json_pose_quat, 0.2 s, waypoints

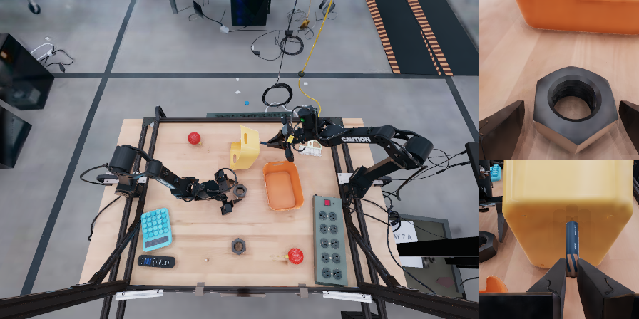R 170 -112 135, -3 89 -45, 100 2 -1, 9. L 0 22 23, 19 -82 -54, -97 -23 0, 71. Camera -254 1 924, 41 1 -91, 1 -100 -1
{"right": {"position": [0.170, -0.112, 0.135], "rotation": [0.378, -0.597, -0.607, -0.362], "gripper": 0.009}, "left": {"position": [0.000, 0.022, 0.023], "rotation": [0.297, 0.686, -0.545, 0.378], "gripper": 0.071}}

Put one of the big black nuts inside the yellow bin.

{"right": {"gripper": 0.000}, "left": {"position": [0.000, 0.017, 0.020], "rotation": [0.296, 0.688, -0.543, 0.379], "gripper": 0.072}}
